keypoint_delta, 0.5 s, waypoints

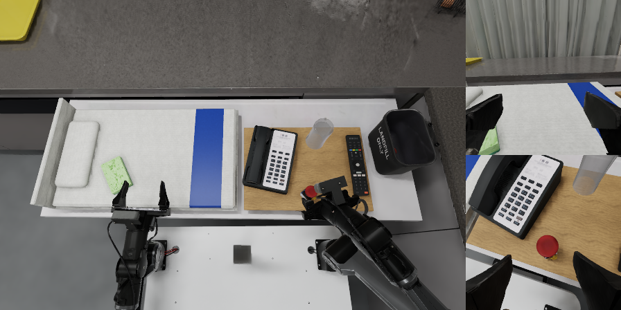R 214 756 136, -22 82 52, 95 5 32, 74. L -291 742 174, 3 -3 100, 100 4 -3, 99. Camera 933, -4 94 33, 100 4 0

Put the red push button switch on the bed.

R495504512504505502513495505 L500500500500500500500500500
